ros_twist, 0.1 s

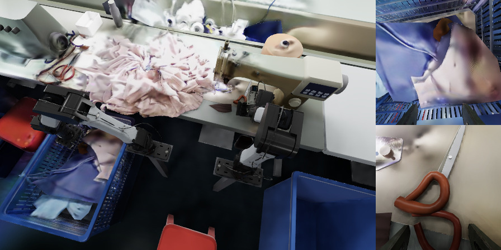R 331 -194 16, 60 18 -78, 20 -98 -7, 73. L -43 621 -69, -2 18 -98, 99 -14 -4, 54. Camera -206 -34 833, 40 11 -91, 26 -97 0

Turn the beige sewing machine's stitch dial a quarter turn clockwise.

right_twist: {linear: {x: -0.007, y: 0.003, z: -0.002}, angular: {x: 0.00, y: 0.00, z: 0.00}}
right_gripper: {position: 0.074}
left_twist: {linear: {x: 0.000, y: 0.000, z: 0.000}, angular: {x: 0.00, y: 0.00, z: 0.00}}
left_gripper: {position: 0.055}
